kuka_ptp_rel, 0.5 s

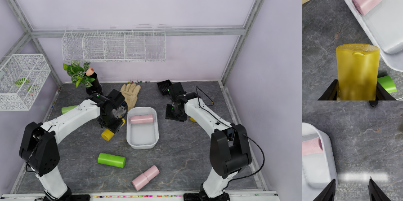R joints 19 98 77 -49 -1 27, 367 -176 133, 33 13 -94, -10 -98 -17, 45. L joints -33 103 86 -65 -4 1, 314 120 120, 14 -1 -99, -53 -84 -7, 50. Camera -126 -67 871, 63 0 -77, -1 -100 -1

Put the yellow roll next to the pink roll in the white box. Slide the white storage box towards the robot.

R: PTP_REL {A1 -8.59, A2 6.58, A3 7.32, A4 -2.62, A5 2.07, A6 -3.35}
R: GRIP(61.6)
L: PTP_REL {A1 -0.70, A2 1.28, A3 1.40, A4 1.07, A5 1.34, A6 12.86}
L: GRIP(10.6)
